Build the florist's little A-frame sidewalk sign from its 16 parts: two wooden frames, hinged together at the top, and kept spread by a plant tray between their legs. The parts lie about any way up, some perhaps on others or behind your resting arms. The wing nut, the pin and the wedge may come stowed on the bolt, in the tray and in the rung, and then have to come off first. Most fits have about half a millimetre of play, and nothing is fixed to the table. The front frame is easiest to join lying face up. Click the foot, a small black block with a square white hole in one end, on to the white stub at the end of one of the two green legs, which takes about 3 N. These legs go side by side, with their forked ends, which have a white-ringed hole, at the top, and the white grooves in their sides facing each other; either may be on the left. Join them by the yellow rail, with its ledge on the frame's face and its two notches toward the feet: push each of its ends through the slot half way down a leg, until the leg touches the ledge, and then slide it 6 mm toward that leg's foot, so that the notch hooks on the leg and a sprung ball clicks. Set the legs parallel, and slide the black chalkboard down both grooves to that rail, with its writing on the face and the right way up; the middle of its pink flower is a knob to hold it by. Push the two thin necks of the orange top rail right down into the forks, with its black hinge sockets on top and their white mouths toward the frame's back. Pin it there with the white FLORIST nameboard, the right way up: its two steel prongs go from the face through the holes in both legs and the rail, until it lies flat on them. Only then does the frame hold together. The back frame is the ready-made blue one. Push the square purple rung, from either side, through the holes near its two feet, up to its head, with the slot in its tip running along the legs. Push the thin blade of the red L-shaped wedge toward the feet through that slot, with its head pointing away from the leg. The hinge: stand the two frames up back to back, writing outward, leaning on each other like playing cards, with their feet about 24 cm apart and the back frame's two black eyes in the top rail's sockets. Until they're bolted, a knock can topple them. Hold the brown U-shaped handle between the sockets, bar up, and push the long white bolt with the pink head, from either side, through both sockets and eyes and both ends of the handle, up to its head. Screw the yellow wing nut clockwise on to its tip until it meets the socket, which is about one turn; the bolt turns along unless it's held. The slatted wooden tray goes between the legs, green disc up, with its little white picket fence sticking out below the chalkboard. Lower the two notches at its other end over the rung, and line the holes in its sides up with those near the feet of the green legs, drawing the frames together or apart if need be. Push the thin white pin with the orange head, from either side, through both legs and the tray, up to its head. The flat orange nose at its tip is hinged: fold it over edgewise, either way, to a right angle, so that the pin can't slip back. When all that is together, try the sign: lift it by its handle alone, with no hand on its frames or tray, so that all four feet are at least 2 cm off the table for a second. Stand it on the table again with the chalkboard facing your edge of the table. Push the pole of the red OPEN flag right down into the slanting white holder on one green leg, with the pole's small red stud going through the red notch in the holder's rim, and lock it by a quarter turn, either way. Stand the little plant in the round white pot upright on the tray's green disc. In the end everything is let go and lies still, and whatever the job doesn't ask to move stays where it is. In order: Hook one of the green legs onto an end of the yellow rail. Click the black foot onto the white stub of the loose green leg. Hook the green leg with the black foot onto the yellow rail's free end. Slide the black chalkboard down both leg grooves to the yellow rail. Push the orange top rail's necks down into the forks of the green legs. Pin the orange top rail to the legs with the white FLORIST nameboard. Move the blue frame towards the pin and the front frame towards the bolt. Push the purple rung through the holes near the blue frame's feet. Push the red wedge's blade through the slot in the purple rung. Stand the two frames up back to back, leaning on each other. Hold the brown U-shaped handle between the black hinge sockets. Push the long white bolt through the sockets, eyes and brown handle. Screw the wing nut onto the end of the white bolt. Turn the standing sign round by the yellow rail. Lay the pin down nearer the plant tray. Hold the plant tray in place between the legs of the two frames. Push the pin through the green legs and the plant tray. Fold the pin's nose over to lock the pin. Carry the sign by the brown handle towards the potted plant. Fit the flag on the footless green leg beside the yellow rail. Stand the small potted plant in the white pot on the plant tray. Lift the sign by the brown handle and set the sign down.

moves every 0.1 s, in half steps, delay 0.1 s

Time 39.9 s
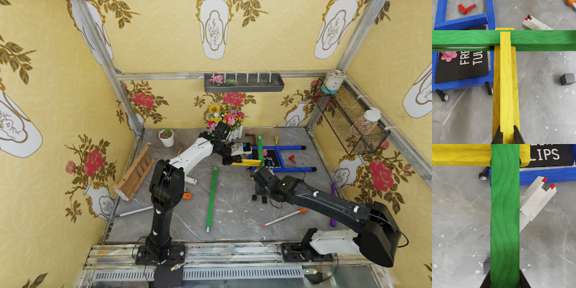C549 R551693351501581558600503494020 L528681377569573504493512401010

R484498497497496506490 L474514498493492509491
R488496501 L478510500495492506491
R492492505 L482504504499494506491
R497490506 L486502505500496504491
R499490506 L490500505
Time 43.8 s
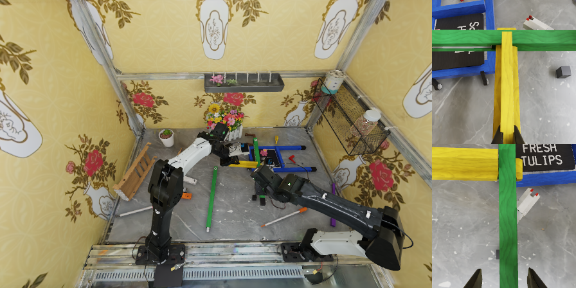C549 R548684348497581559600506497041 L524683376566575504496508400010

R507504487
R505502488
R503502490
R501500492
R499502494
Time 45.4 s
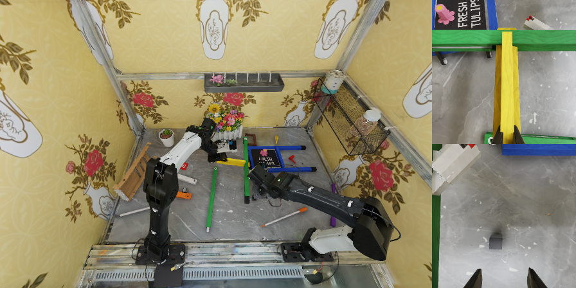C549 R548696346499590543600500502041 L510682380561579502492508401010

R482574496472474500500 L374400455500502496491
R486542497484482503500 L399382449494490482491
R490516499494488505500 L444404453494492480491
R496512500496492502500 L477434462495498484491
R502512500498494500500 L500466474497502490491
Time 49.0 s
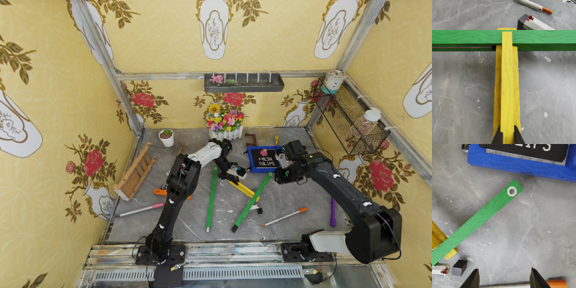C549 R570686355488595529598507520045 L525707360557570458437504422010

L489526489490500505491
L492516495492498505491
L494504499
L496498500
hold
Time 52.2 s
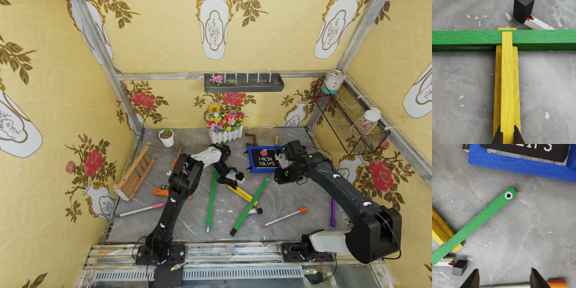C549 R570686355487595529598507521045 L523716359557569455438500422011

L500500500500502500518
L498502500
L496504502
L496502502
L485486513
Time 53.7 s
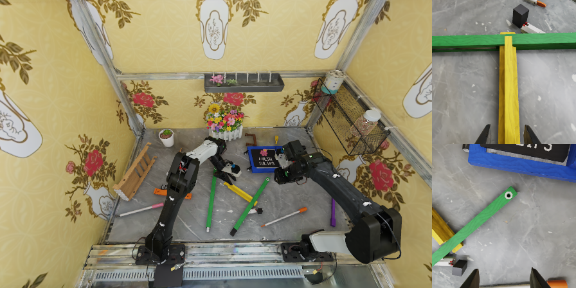C549 R570686355487595529598507521045 L519708363557568454437501422031

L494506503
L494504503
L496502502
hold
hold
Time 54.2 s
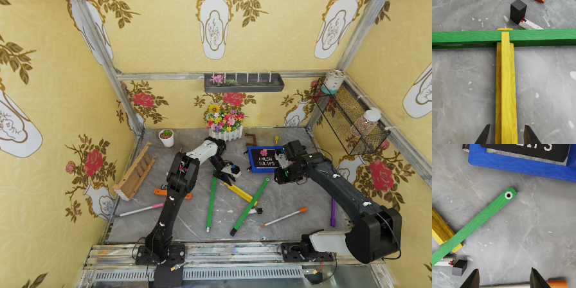C549 R570686355487595529598507521045 L518709363556569454437500423031

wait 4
R479518488493474489500 L471474513501482508500
R460536477486450479500 L442448525499466516500
R447550464481430471500 L407416536502448526500
R452552458481422466500 L394380547508436527500
R457550449483414461500 L393374537510432527500
R459552443480404460500 L398388523506434528500
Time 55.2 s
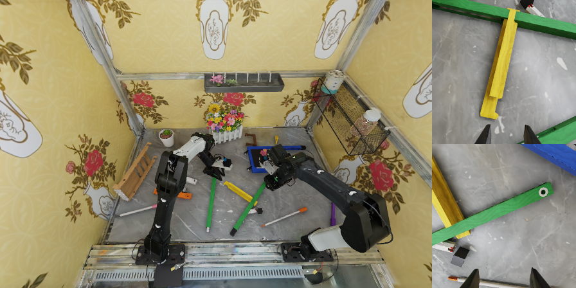C549 R559694350491598516585499552045 L503700368557575467459491409031

R464554437478398456500 L392406507500428528500
R470554434478396456500 L382414500497420530500
R481546437478402458500 L379418490496418528500
R487538441480408460500 L385416488500420526500
R495534442481412462500 L427442488502444518500
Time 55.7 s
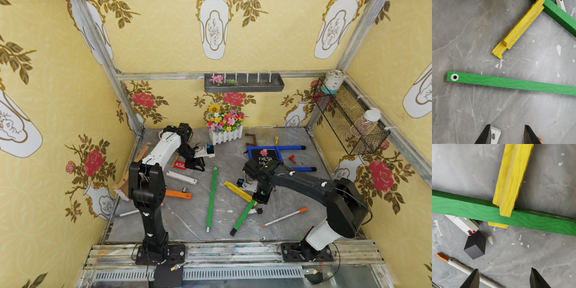C549 R548705339507600503536494593045 L480682369552585493505488401031

R497530442479414462500 L463468493501466510500
R508518459483440471500 L490490499499484506500
R518506478488464479500 L498498500500492502500
R523494492495484486500 L500496502
R524492496495492488500 L500494502
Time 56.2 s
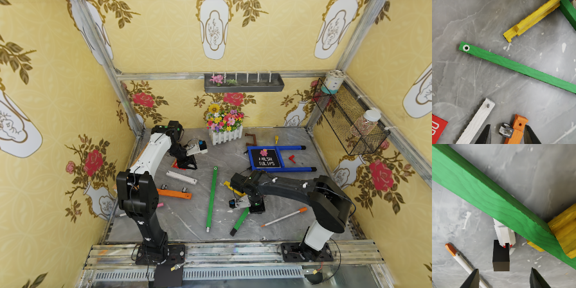C549 R544711331520598502495499600045 L473677368548588500524487404031

R524492494495494488500 L500492504
R522494494495496490500 L500490504
R518494494495498492500 L502490504
R512494497497500494500 L502490502
R506496499 L502492502
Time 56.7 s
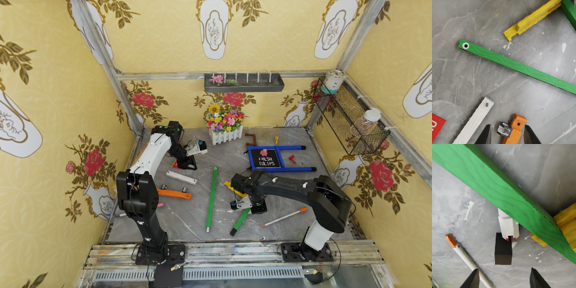C549 R546710330524597501492501600045 L473678367547588500525487404031

L502496502
R496498502
R494498503
R494500503
hold
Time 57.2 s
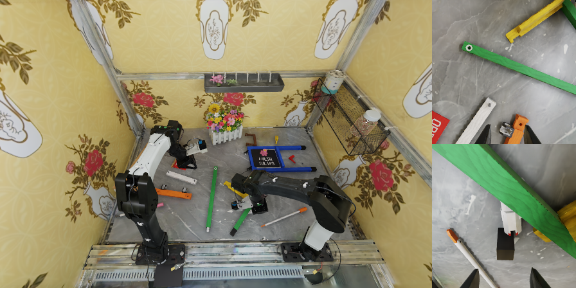C549 R547710330525597500492502600045 L473676368548588502525489404031

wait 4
R502518502
R506532501
R508536501
R512540499502502500500
R510538501
R508534501
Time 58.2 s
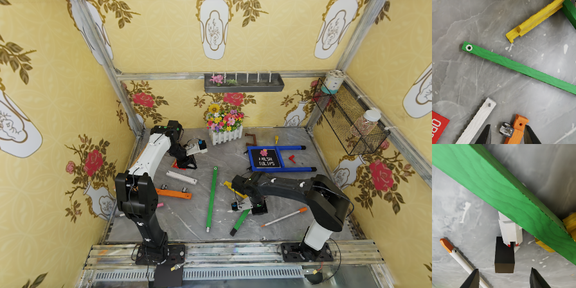C549 R548714330525597500493502600045 L473676368548588502525489404031

R508530501
R506526501
R508526501
R510526499
R512528499
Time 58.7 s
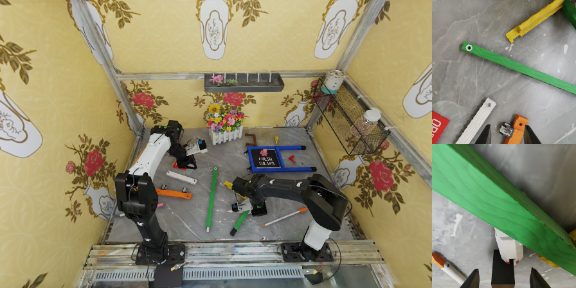C549 R548718330525597501493501600045 L473676368548588502525489404031

R510522499
R508516499
R508510497
R508510497
R510508495
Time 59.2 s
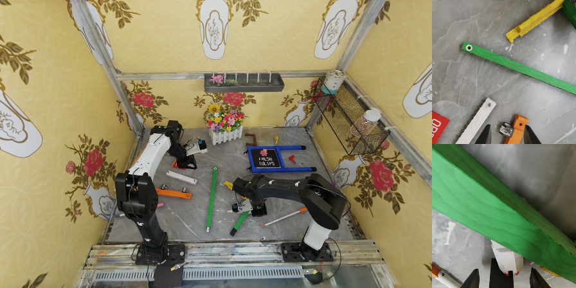C549 R549720330524597501494500600045 L473676368548588502525489404031

R508506497
R504504500
hold
hold
hold
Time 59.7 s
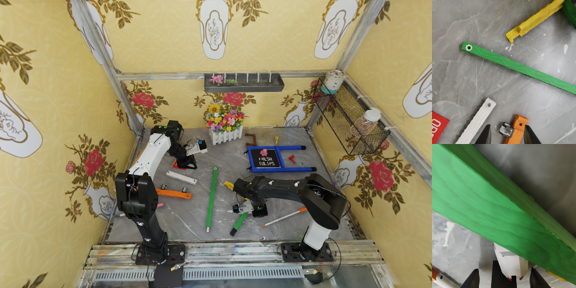C549 R550721330525597501493500600045 L473676368548588502525489404031

R502500498500500498460
R502500498500500498460
R502498498500500498475
R500500498500500500483
R500500498498500500483
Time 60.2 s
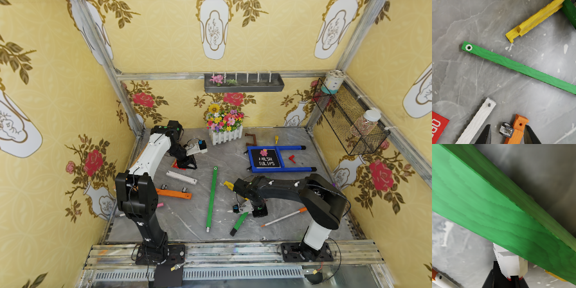C549 R550721330525597502493500600017 L473677368548588502525489404031

R502500498498500500483
R500476498
R500454498
R500438498
R496426502
R496440502
R500460498
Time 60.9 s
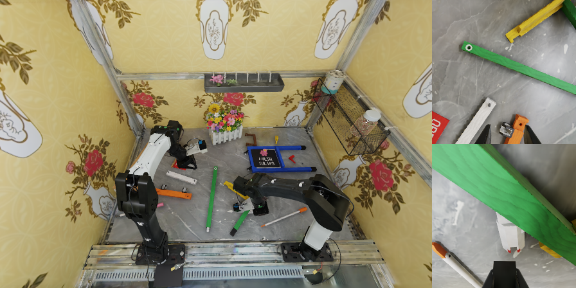C549 R550715330526597501493501600017 L473677368548588502525489404031

R502478498
R500482500
R496482502
R494484503
R494484505
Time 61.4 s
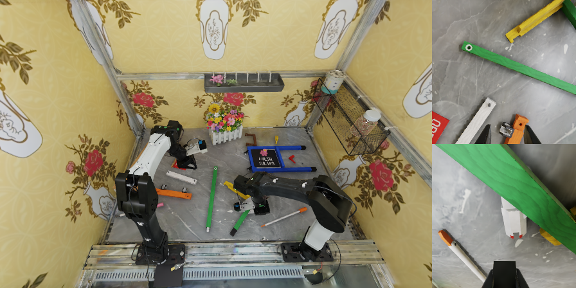C549 R550713330527596500493502600018 L473677368548588502525489404031

R494488505
R496494502
hold
hold
hold
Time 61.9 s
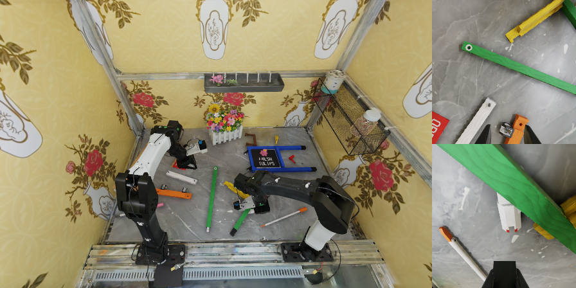C549 R550711330526597501493501600018 L473677368548588502525489404031

R468492519508516521490
R437482540514534541490
R409468558519546563490
R392458570523554574490
R388444574519554579490 L521532482493478515500
R386434576517552581490 L539564466488458529500
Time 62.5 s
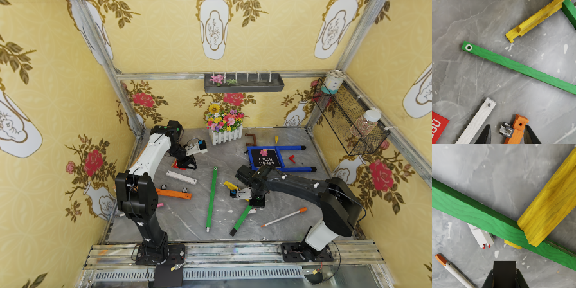C549 R542707336506600505510494599017 L473677368548588502525489404031

R383412584516550587490 L558592449489432539506
R381392589516548595490 L560586453504410544506
R387368590517544599490 L547576466523388538506
R393350590517540599490 L540568478537376529500
R407342580516530593490 L529556485551368510505
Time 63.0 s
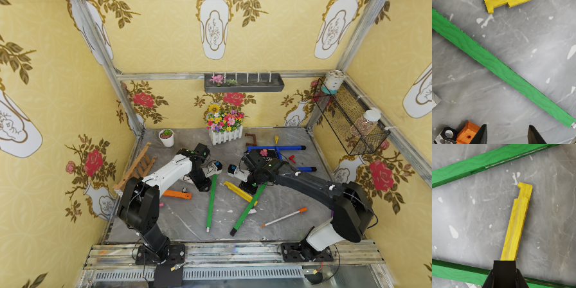C549 R527694350465592519543498590018 L484697350523597499554487417038

R418340571516524589490 L527544492562366495500
R433340560515516583490 L522526496566374478505
R444336551515512581490 L521508506569382466500
R452328544517508579490 L516486527557412465500
R459320540519506577490 L512470541544438470500
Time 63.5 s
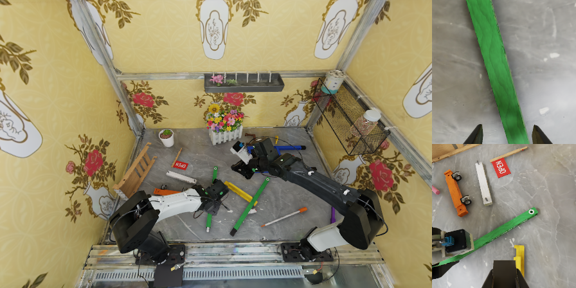C549 R517671361433566533556516581018 L489714335503595530593509463045

R466358527517502559490 L510462549532460477500
R473398518514498541490 L507464540525476486500
R479434510510496527490 L505470530519484490500
R483454510510498519490 L502472526517490492500
R485458509512498517490 L502476520514494495500
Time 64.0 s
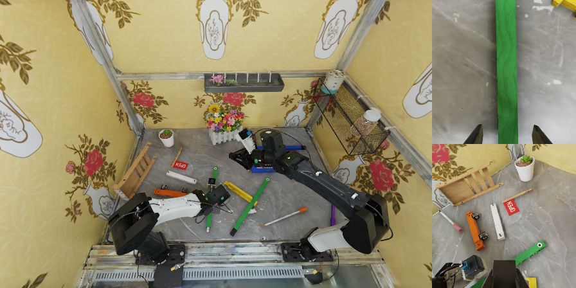C549 R513654365419546538553528580018 L490713338503590544599503488045

R485460511511498515490 L501484514510496497500
R487464511511498513490 L499494506
R491470509511500509490
R493478509509500507490
R497486506506500503490
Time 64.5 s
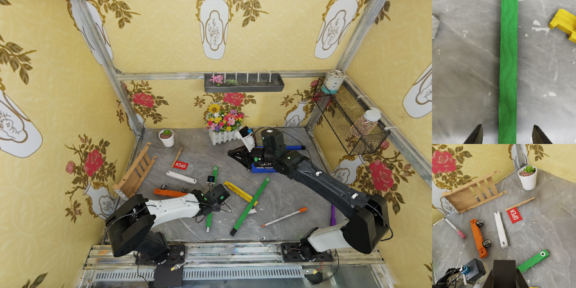C549 R512650366417540539551529581018 L490711340503587550600501491045

R498494504
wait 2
R500506500
R500506500
R500506500
R500506500
R500506500
R500506500
R500506500
R500506500
R500504500 L501514506
R500504500 L503528512498502502500
R502504500 L503528512
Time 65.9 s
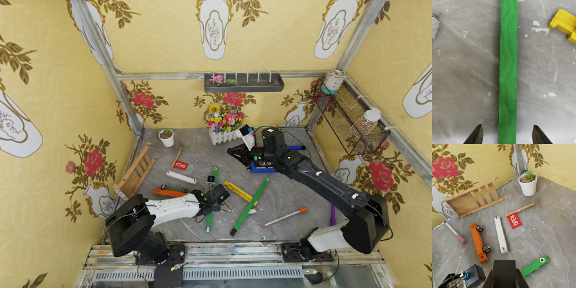C549 R511648367416537540551528582018 L490711340504587550600501491045

R502504500 L499534514
R502504500 L497530514
L497530516
L497530514
L499524512
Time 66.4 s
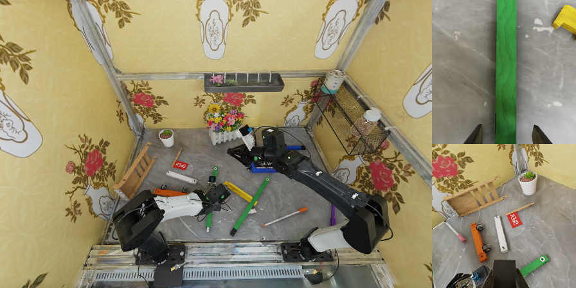C549 R512649367416538539551528581018 L491716342503587549599502490045

L499524512
L499524512
L497526512
L495524508
L497518506
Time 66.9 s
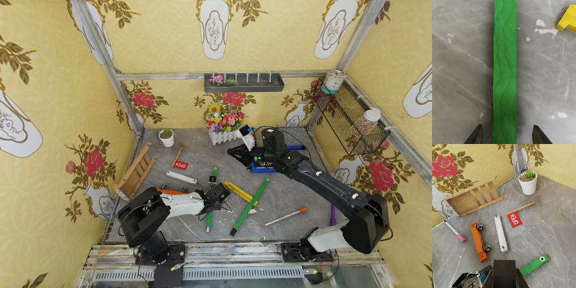C549 R512649367416538539551528581018 L491719344503587549599502490045

L496512504
L496510502
L494512503
L494512503
L494510501
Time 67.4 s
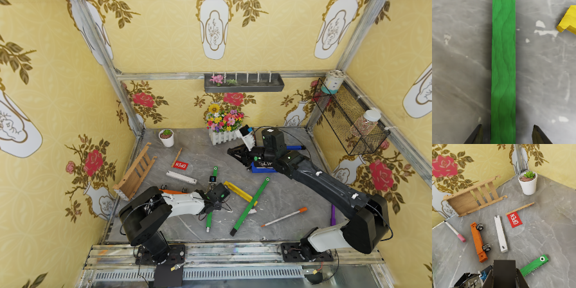C549 R512649367416538539551528581018 L492719345504587550599502489045

L496506498
hold
hold
hold
L498500500500500500460
L498500500500500500460
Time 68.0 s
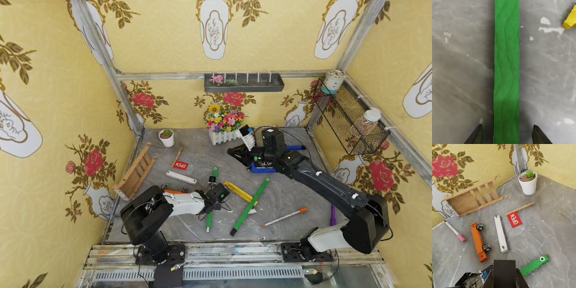C549 R512649367416538539551528581018 L491720345503587549599502490035

L500500500500500500475
L500500500500500500481
L500500500500500500481
L500500500500500500481
L500478500
L500456500
L500438500
L502424502
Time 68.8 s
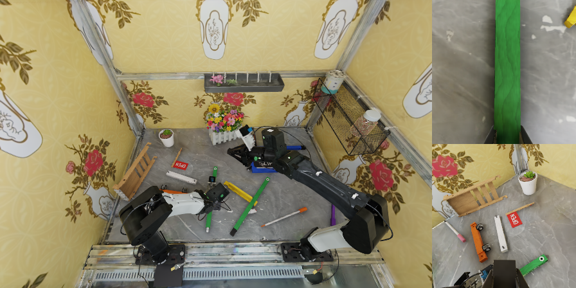C549 R512649367416538539551528581018 L490719344503588548599503490019

L506438505
L504458504
L500476502
L502480504
L507478507
